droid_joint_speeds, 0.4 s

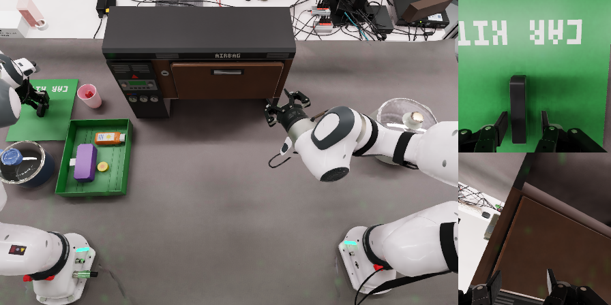R joints 25 -15 16 -149 -126 151 -56, 451 -192 307, 90 24 -38, -37 87 -32, 60. L joints -7 39 29 -107 -28 139 37, 591 747 39, -1 -1 -100, 1 -100 1, 45. Camera -57 0 1049, 39 -4 -92, -3 -100 3

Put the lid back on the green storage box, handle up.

[0.00, 0.00, 0.00, 0.00, 0.00, 0.00, 0.00, 0.32, 0.00, 0.00, 0.00, 0.00, 0.00, 0.00, 0.00, 0.49]
